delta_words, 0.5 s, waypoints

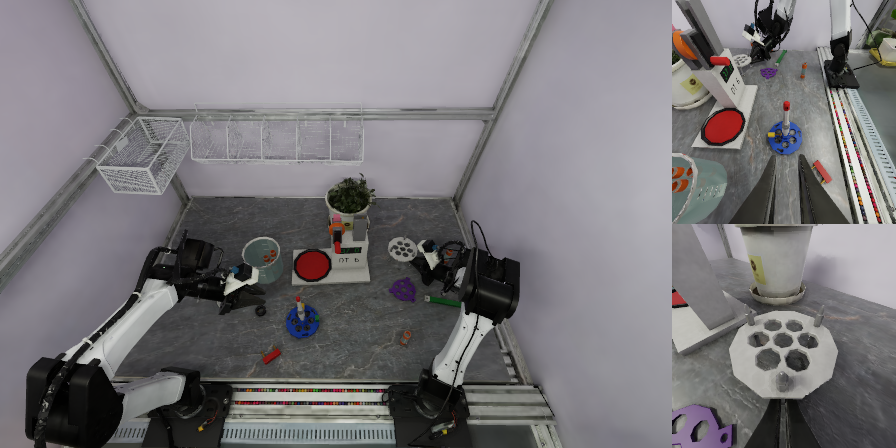R 270 852 550, -66 37 65, 70 1 71, 7. L -194 694 339, 86 51 6, 7 0 -100, 20. Camera 886, 0 77 64, 100 0 0

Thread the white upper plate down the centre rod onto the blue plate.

R left 4 up 33 near 9 tipnear 1 close 7 L right 0 tipaway 0 close 1
